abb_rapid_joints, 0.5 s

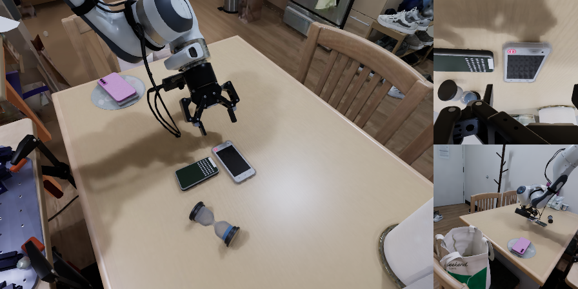R joints 23 37 -15 -111 -47 128 135, 588 -56 67, 1 -71 -70, 100 3 -1, 87. Camera 372 -423 533, 31 55 -78, 87 -49 -1
MoveAbsJ [23.0,37.3,-15.0,-110.5,-47.1,127.6,135.4], vmax, fine, tool0;
g_MoveTo 87.4;

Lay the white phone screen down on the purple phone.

MoveAbsJ [22.5,39.9,-15.2,-110.1,-47.7,129.8,136.6], vmax, fine, tool0;
g_MoveTo 87.7;
